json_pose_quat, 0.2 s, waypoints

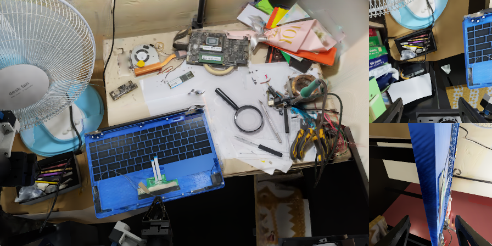R 127 76 -7, 95 -3 -29, 30 5 95, 60. L 194 363 138, 16 0 -99, -1 -100 0, 74. Camera 29 17 810, 36 -1 -93, -4 -100 0
{"right": {"position": [0.127, 0.076, -0.007], "rotation": [0.439, 0.562, 0.575, 0.400], "gripper": 0.060}, "left": {"position": [0.194, 0.363, 0.138], "rotation": [0.000, 0.997, -0.006, 0.082], "gripper": 0.074}}

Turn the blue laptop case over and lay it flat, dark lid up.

{"right": {"position": [0.151, 0.088, -0.010], "rotation": [0.439, 0.549, 0.574, 0.419], "gripper": 0.061}}
